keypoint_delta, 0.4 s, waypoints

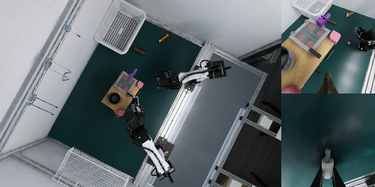R 228 1363 125, 2 100 -8, 94 1 35, 17. L -22 1108 -14, -2 71 70, 100 0 2, 0. Camera 1378, 0 100 4, 100 0 0

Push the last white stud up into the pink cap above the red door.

R501469501517501506485500494 L500500500500500500500500500
